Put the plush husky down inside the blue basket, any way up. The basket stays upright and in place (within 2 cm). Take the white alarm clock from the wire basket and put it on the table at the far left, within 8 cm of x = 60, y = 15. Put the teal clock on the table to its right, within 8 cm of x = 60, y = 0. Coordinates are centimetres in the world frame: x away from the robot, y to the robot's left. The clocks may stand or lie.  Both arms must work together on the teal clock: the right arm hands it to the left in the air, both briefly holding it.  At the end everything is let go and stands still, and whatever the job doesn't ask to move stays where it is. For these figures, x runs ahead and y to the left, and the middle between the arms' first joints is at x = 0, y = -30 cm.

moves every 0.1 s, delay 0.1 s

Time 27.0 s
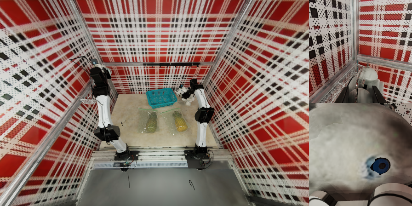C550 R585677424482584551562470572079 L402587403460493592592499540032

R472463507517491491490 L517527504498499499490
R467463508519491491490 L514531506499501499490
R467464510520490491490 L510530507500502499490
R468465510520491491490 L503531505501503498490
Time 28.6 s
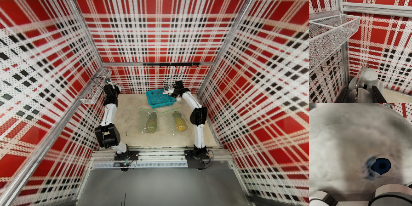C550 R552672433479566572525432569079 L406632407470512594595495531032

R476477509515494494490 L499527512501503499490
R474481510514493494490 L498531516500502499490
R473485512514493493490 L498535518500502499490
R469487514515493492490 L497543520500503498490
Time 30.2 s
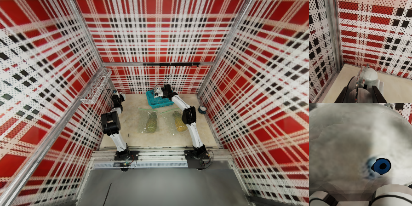C550 R524683440471555579489417554079 L403674421475517595596492527032

R494506507502503499490 L497532516
R493512506500503499490 L497532516
R493512505500504500490 L496526517504500501490
R493512505499504500490 L496526519505500501490
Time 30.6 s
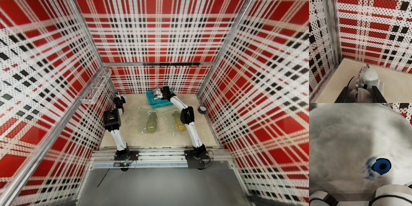C550 R524691442474558577488419557079 L402686424475519595596492527032

R494513503498504500490 L496526518503500501490
R495505503500504500490 L498516514503500501490
R496501501500503500490 L498508511504500501490
R496499501 L499504509505500502490
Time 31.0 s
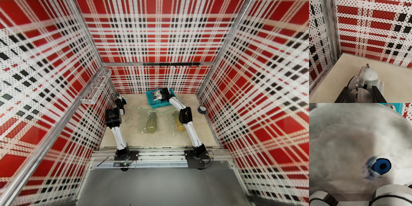C550 R523699443476562575487422561079 L402695427475520595596491527032

R495498501501502501490 L499507508504500501490
R495500501 L499512507
R495502501501502500490 L500514506
R495502501 L500514506
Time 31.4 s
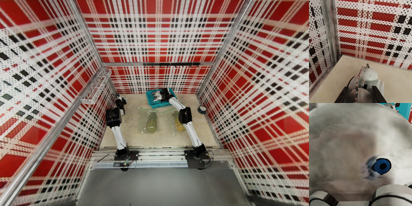C550 R523701443477563574487423562079 L401695428475517595596491527032

R495501501501502500490 L500514506
R495500501501502500490 L500514505
R495498502 L500514505
R496497501 L500511505
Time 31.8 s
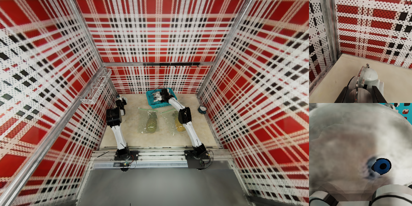C550 R523704443477564573487424563079 L401698428475517595596491526032

R496497501 L500509504
R496497500 L500508504501500501514
R496497500 L500509504501500501506
R496497500 L500509504501500500505
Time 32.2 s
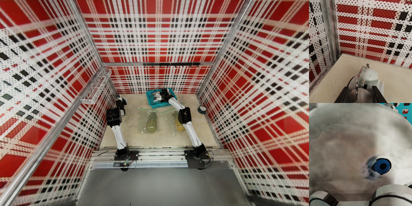C550 R523704443477564573487424563078 L401697428475515596596491526037

R496497500 L500515503
R496497500 L501520501495500499500
R496497500 L501517500495500499500
R497497501 L501510500496500499500
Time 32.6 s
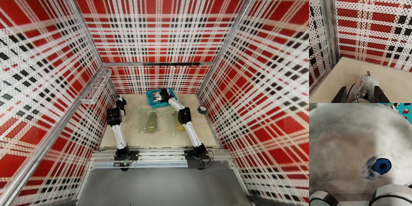C550 R523704443478564574487423563078 L401698429475512596596491526039

R498497501500500501517 L501506500497500500506
R499497501500500501517 L501505500498500500506
R500498500500500501515 L501503499
L500502499
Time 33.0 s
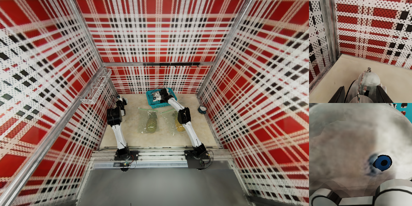C550 R522703443478563574488423563094 L401699429475514596596491526044

hold
hold
L501502500499500500510
R502500499 L501502500499500500510
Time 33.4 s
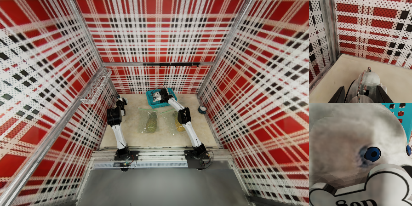C550 R522703443478563574489423562094 L401700429475515596596491526046

R502500499 L500501500500500500505
R502500499
R502499498
R502499498
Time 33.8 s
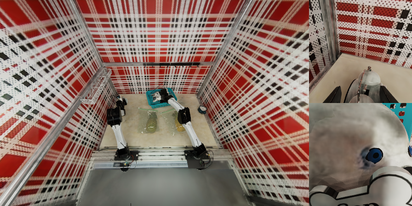C550 R522704443478563575489422562094 L401700429475515596596491526053

R502499498 L500500500500500500510
R502498498 L500500500500500500510
R501498498 L500500500500500500505
R501498498
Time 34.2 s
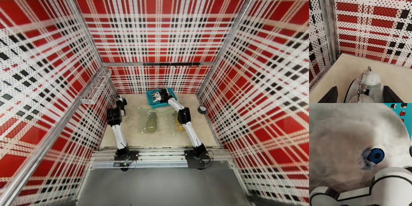C550 R522704443478563575489422562094 L401700429475515596596491526062

R501498498
R501498499
hold
hold
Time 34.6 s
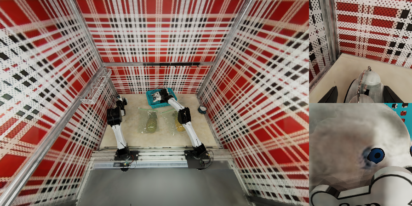C550 R522704443478564574488423563094 L401700429475515596596491526062

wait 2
R499498500
R499498500
R499498501
R500498501
hold
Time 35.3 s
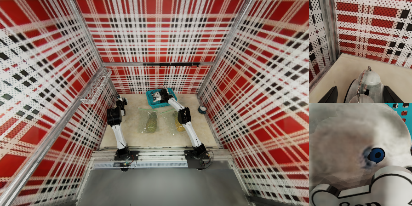C550 R522704443479564574488423563094 L401700429475515596596491526062

R499499501
R499499501
R499499502
R500499502
R501489496 L503494494
R503480490 L506488489
R505468484 L508482483
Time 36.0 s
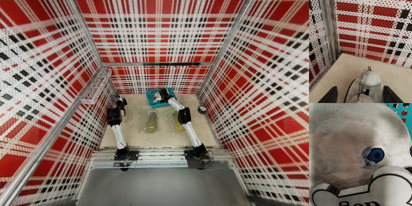C550 R522704442479565573488424564094 L401700429475515596596491526062

R505457482 L510474480
R504450484503500501500 L510469482
R503451485 L510465486
R502458485501500500500 L509468487
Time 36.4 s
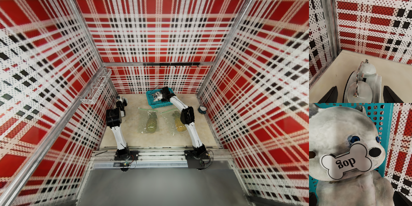C550 R525690437478563574489423562094 L403697424476517595596491526062

R509465483499503501500 L508472486
R516465480498507503500 L508474484
R520466481497508505500 L508475485
R531478482495513507500 L506478489
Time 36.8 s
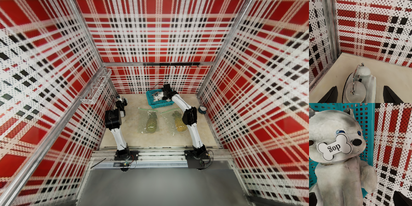C550 R527678432478563574492423563094 L405692420476517595596491526062

R538494483493516509500 L504482493
R536509488492515507500 L503487495
R540512491492517508500 L503489495
R540509491493518509500 L503488495
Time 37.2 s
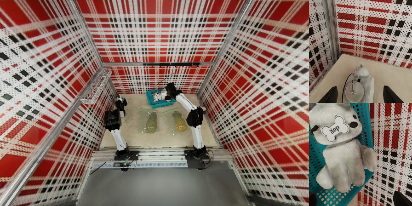C550 R536673426482566573505426567094 L406690420476517596596491526062

R532505490494515508500 L503488495
R535500490495516509500 L502488496
R537499489495518511500 L501490498
R532503489495515509500 L500495499
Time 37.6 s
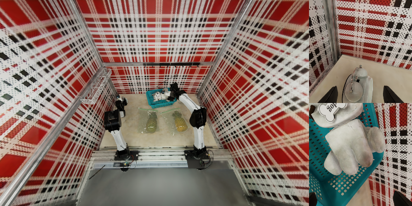C550 R546675423488569571522432570094 L407688418475515596596491526062

R535505489494516509500
R537507488494518510500
R530508489494515508500
R534508487494516509500
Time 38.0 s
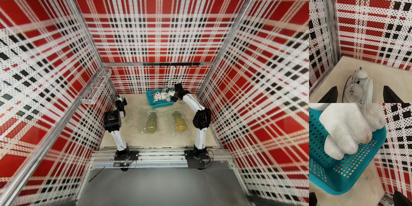C550 R558675420493572569539439569094 L406687418475515596596491526062

R536507486494517510500
R530508487494515508500
R532507487495516509500
R533508486494517511500
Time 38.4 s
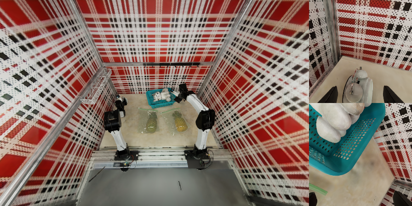C550 R569676417499575566554445564094 L406687418475515596596491526062

R527510487495514509500
R532509487495516510500
R534510486494517510500
R526509487495514509500
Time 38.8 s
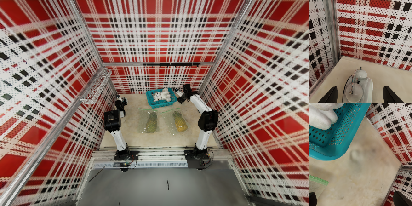C550 R579678413503578562568453556094 L406687418475515596596491526062

R530510486495515509500
R532511484494517510500
R524510487495513509500
R530511486495516509500
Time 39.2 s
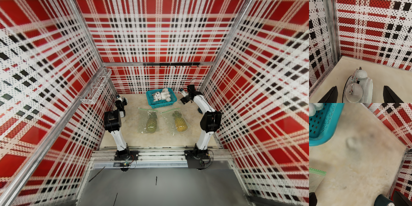C550 R589679410506581558580461545094 L406687418475515596596491526062

R531512484495517510500
R524511486495514509500
R529511486495516509500
R530512485495518510500
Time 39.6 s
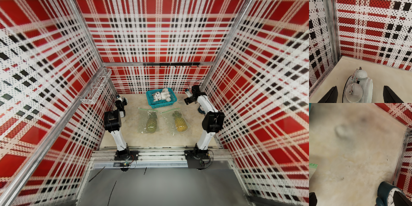C550 R599681406509584554590469532094 L406687418475515596596491526062

R522511487496514508500
R528513485495516509500
R530513484495517510500
R522511487496513508500
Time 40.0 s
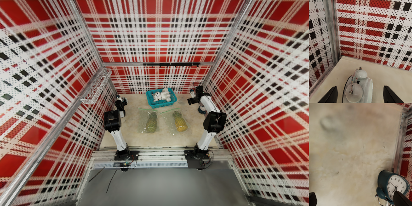C550 R608683403511586550596477518094 L406687418475515596596491526062

R527513485495516509500
R528516484495518510500
R533520482494521511500
R540523482493522511500
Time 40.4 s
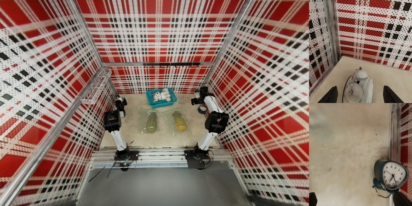C550 R618684399513588546599485501094 L406687418475515596596491526062

R528522486494517509500
R525530489494514508500
R525537493494512508500
R526543493493512509500
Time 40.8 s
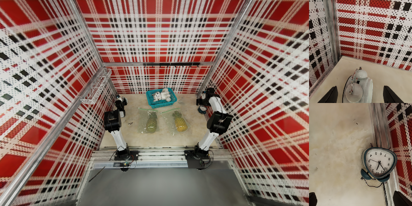C550 R629685395515589542598492482094 L406687418475515596596491526062

R522541494494510507500
R518538496495508506500
R514534499496505505500
R514533501497504504500
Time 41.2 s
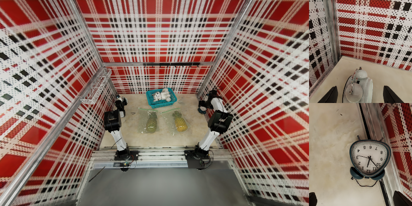C550 R637692392514592537596496472094 L406687418475515596596491526062

R513533500497504504500
R512531499497504503500
R509528500497503503500
R507527500497503503500
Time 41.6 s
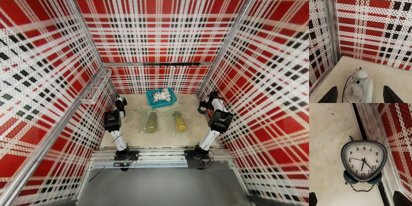C550 R640696392514592537595498468094 L406687418475515596596491526062

R507528499496503503500
R507528499496502503500
R508529498496502503500
R506526498496502503500
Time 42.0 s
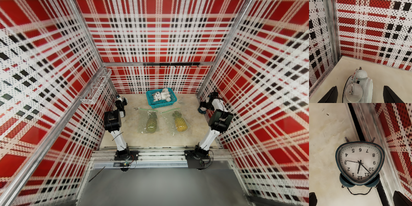C550 R642698392515592536594499466094 L406687418475515596596491526062

R503524499496501503500
R501522499497501503500
R500521499497500503500
R501521499497500502500
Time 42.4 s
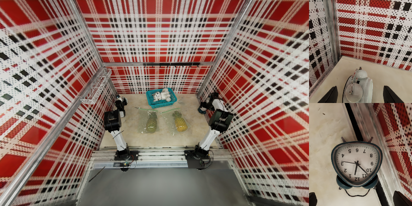C550 R643699392514592536594499465094 L406687418475515596596491526062

R501521499496500502500
R501519498496500502500
R500513498497500502500
R500504499
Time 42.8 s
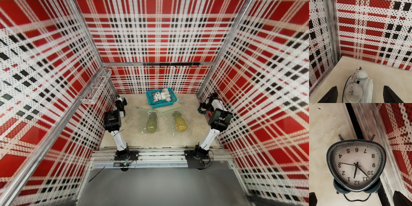C550 R643704392513594533594500465094 L406687418475515596596491526062

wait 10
R501505502
R501511504501499499500
R501518506
R501524507500498500500
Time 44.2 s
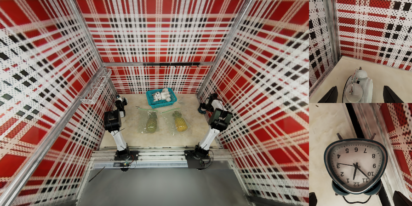C550 R644705392512593533593500465094 L406687418475515596596491526062

R501528507
R501529507
R501525509
R502522511
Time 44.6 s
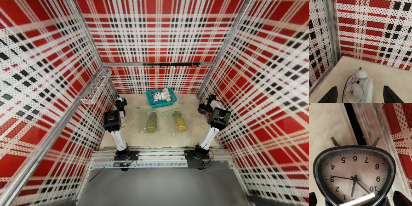C550 R644712394512594533594501465094 L406687418475515596596491526062

R503519514
R505516517
R506511520502498498500
R506508521503499498500
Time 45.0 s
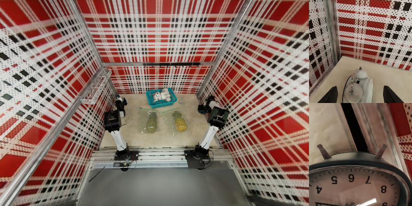C550 R646718397511594531594501465094 L406687418475515596596491526062

R504505515502499498500
R502503510
R500502506
R500501505
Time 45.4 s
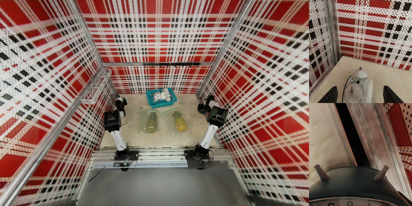C550 R647720400511594532594501465094 L406687418475515596596491526062

R500501504501499499460
R499501504501499499460
R500501504501499499460
R500501504501499499460
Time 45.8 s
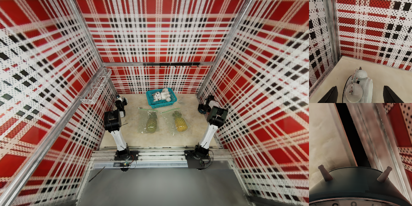C550 R647719400511594532594501465088 L406687418475515596596491526062

R500501503501499499460
R496480497
R492459490
R489438484
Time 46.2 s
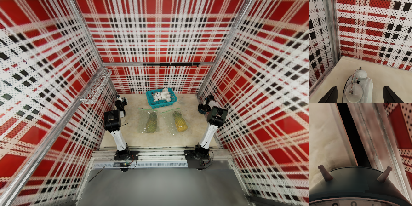C550 R647719401511594533594501466088 L406687418475515596596491526062

R487418480
R491423486503500498490
R495440491504501498490
R497465491
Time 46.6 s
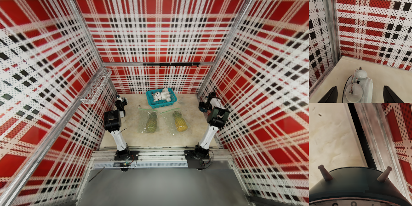C550 R644705399511594533594501467088 L407687418475515596596491526062

R497483489
R498485490
R499484492
R500483494
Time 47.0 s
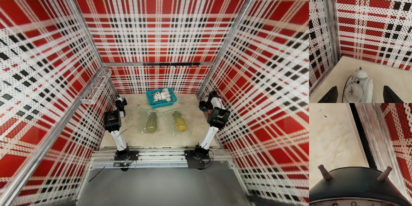C550 R643703397510594531594501467088 L407687418475515596596491526062

R501484496503501499490
R501488498503501499490
R501496499
R501504499
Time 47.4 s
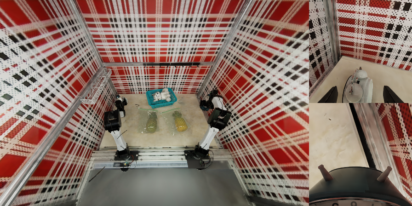C550 R642697397512593534594500467088 L407687418475515596596491526062

R501507500
R501506501
R501504502
R501504502
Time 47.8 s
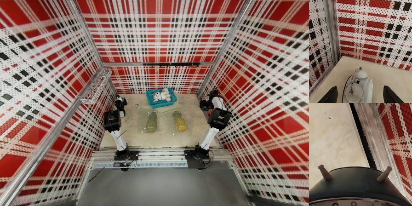C550 R642698396511594534594501467088 L407687418475515596596491526062

R501503502
R500503501
R500503501
R500503501
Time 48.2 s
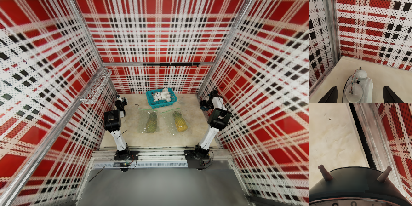C550 R642698396512593534594501467088 L407687418475515596596491526062

R500504500
R500503500
R489492500501492498490 L510496498499505500500
R479481499504485495490 L520492496497510501500
R482481498504486495490 L519492496497509501500
R476465500507481493490 L525487494497512502500
R474452504511478491490 L529484493497514502500
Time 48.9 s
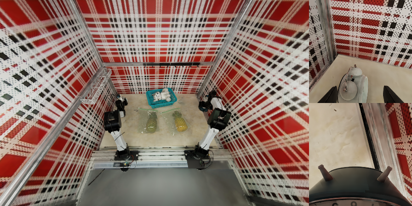C550 R639699395510594533597498474088 L410687418480517597597491521062

R479458503510482493490 L524488493497511502500
R474458502510480493490 L527488492497512502500
R472459502510477492490 L529489491496514502500
R477468500508481494490 L523493491496512502500
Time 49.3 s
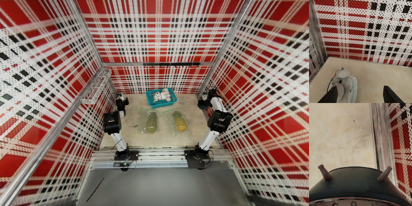C550 R633689395510590542599493490088 L416683417490518598599493511062

R472465501509479493490 L526489491496513502506
R469463502511477492490 L529489490495514502506
R461463503512474491490 L535487489495516502505
R455461504514472490490 L538483489496518502500
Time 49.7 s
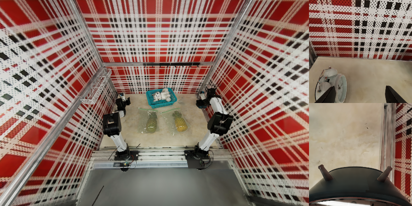C550 R625683395507588548599487508088 L423681416501522597600493500068

R454464507515472490490 L537481490496518503500
R453467508516472490490 L536481491496518503500
R454471509516472490490 L536478491496518503500
R453472510517472490490 L536477490497519502500
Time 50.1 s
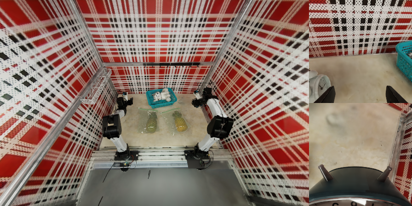C550 R611678396501582557592478532088 L434678414516527595599494485069

R453471510518472490490 L536477489497519502505
R452469511519473490490 L536478489497519502505
R452468511520473490490 L537478488496518502500
R451467511520473490490 L537478487496518502500
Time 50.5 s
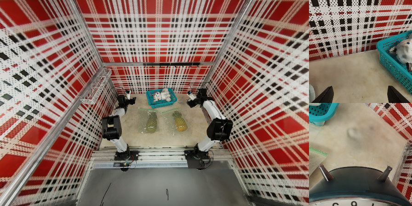C550 R597675397492577564579466551088 L444674412531531590595494469073

R451468511521473491490 L537477486497518502500
R451469510521474491490 L536478486497519502500
R465471508518481494490 L525482488498514502500
R465471507518481494490 L525482488498514502505
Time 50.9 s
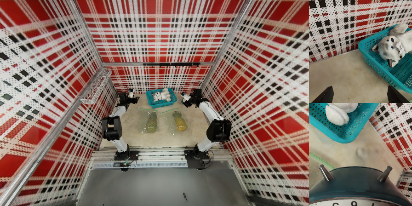C550 R582673400482570569562454564088 L454670411545535582589494455073

R461469508520479494490 L527484487497515502505
R469471506517483495490 L522484488498512501500
R462471505519481495490 L525484488498513501500
R459470506520480495490 L527488487496514501500
